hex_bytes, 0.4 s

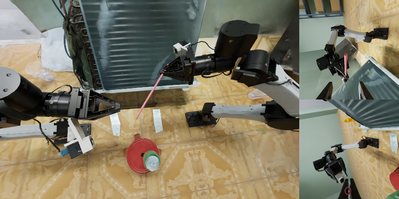R 67 306 202, -95 31 -4, 31 93 -18, 5. L -69 292 76, 98 20 2, -20 98 9, 42. Camera 696, 7 94 33, 100 -7 0

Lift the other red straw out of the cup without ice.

7FE7FC807800800800FFF8027E990380B7C88078E6
